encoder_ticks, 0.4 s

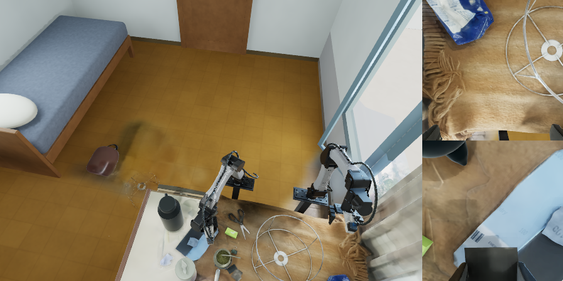R joints -21 107 80 -51 -14 -40, 380 -331 78, 27 15 -95, 36 -93 -4, 43. L joints 13 76 97 -84 6 12, 271 275 305, 47 0 -88, 0 -100 -1, 93. Camera 787 -227 1500, -58 -13 -81, -22 97 0
1813,3265,2957,1468,1894,1591,43,2197,2910,3156,1095,2114,2182,93

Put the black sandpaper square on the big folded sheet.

1820,3344,3019,1460,1989,1779,41,2197,2910,3156,1095,2114,2182,93
